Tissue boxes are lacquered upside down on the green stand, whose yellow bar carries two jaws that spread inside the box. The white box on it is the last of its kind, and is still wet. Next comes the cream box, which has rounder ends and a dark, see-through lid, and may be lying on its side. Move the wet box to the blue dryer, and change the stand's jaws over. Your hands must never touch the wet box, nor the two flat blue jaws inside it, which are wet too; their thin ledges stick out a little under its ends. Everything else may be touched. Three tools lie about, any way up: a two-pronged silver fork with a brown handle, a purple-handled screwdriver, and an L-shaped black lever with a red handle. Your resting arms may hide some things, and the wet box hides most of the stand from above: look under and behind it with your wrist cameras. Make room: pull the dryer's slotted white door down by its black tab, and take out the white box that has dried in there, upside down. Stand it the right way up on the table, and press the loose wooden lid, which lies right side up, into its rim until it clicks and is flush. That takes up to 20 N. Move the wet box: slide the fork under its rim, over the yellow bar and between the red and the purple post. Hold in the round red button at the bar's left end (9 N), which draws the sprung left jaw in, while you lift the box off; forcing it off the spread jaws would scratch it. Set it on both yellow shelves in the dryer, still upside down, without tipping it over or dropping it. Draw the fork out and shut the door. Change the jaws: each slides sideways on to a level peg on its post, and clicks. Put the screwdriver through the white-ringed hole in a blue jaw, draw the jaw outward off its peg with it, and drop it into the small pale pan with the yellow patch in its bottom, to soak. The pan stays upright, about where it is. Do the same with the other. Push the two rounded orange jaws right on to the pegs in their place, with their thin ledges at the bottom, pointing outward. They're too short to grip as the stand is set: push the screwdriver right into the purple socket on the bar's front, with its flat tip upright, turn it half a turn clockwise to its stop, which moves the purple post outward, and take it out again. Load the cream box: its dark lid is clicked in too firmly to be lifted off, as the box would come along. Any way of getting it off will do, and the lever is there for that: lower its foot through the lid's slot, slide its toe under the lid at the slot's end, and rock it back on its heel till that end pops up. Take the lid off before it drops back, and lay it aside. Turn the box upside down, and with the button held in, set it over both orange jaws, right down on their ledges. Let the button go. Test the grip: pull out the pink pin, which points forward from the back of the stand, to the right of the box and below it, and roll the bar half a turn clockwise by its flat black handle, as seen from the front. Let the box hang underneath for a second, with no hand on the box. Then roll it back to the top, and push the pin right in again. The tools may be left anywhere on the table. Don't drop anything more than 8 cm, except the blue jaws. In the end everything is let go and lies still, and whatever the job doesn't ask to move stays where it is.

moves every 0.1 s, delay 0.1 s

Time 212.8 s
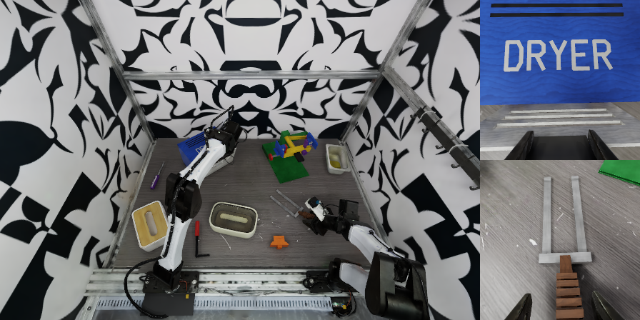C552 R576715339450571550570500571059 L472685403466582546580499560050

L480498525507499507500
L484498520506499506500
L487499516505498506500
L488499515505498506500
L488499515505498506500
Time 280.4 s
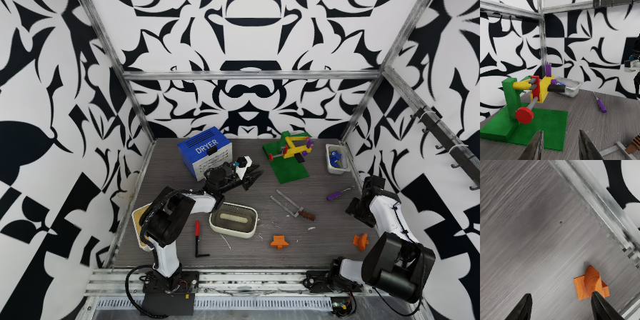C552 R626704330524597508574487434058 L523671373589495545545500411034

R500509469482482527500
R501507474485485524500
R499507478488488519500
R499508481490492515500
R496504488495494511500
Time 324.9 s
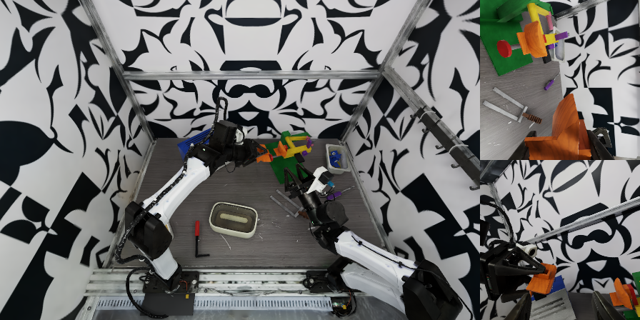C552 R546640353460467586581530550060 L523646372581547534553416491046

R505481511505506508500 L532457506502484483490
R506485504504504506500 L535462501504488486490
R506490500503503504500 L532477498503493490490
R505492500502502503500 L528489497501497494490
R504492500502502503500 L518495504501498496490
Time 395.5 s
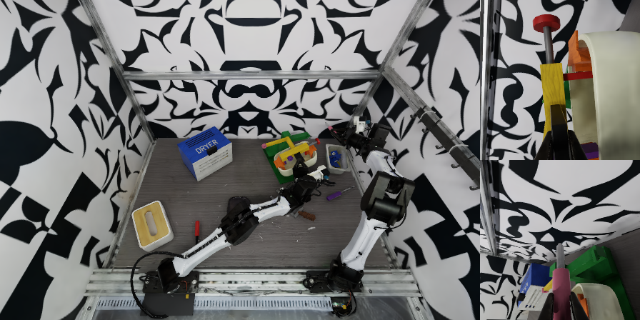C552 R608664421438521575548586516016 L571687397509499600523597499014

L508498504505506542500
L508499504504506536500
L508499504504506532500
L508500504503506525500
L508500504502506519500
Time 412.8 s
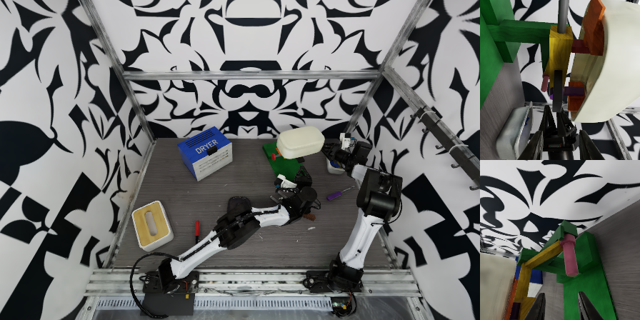C552 R602688420438521575549586516033 L570685384517499599493400500034

L500504500
L500504500
L500504500
L500504500
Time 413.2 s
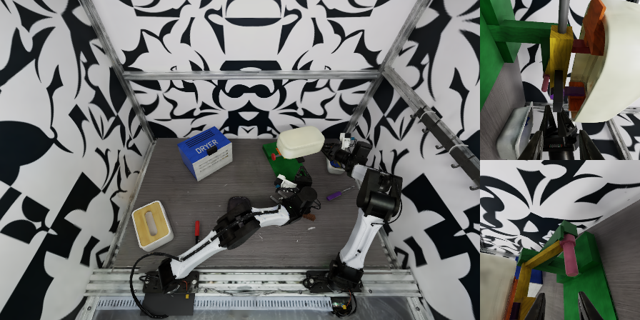C552 R602688420438521575549586516033 L570685384517499599493400501034

L500503500
L500503500
done
